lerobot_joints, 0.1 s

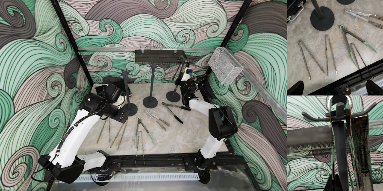R joints 12 102 65 43 13 6, 538 -222 316, 99 0 12, 1 -99 -12, 3. L joints -29 69 91 -89 -2 -4, 199 199 298, 36 -16 -92, -41 -91 0, 94. Camera -147 74 865, 65 -2 -76, -2 -100 1
{"right_j1.pos": 12.3, "right_j2.pos": 102.4, "right_j3.pos": 65.5, "right_j4.pos": 43.5, "right_j5.pos": 12.6, "right_j6.pos": 5.8, "right_grip.pos": 3, "left_j1.pos": -28.7, "left_j2.pos": 69.2, "left_j3.pos": 91.1, "left_j4.pos": -88.8, "left_j5.pos": -1.7, "left_j6.pos": -4.2, "left_grip.pos": 100}

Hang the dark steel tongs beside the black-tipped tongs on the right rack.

{"right_j1.pos": 12.0, "right_j2.pos": 102.8, "right_j3.pos": 64.5, "right_j4.pos": 43.2, "right_j5.pos": 12.3, "right_j6.pos": 5.7, "right_grip.pos": 0, "left_j1.pos": -28.7, "left_j2.pos": 69.2, "left_j3.pos": 91.1, "left_j4.pos": -88.8, "left_j5.pos": -1.7, "left_j6.pos": -4.2, "left_grip.pos": 100}
